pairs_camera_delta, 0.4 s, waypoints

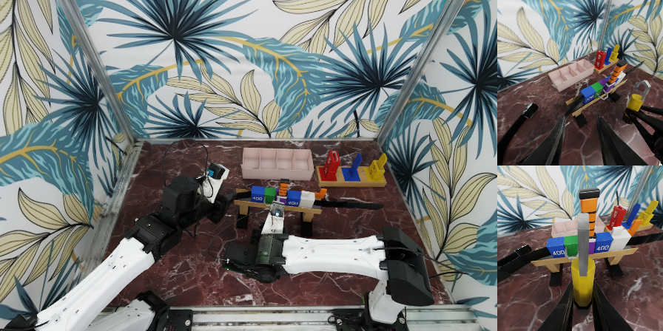R 70 163 743, 18 -42 89, 97 21 -10, 22. L -61 75 716, 57 -27 78, 78 47 -41, 43. Camera 865, 1 -63 -77

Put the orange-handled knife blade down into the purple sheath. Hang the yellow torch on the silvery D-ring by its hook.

R: position x=-14 y=+25 z=+41 rotation rx=+2.4 ry=+1.0 rz=-3.4 grip=-22 | L: position x=-63 y=+4 z=-5 rotation rx=-11.6 ry=-10.7 rz=-3.7 grip=+1
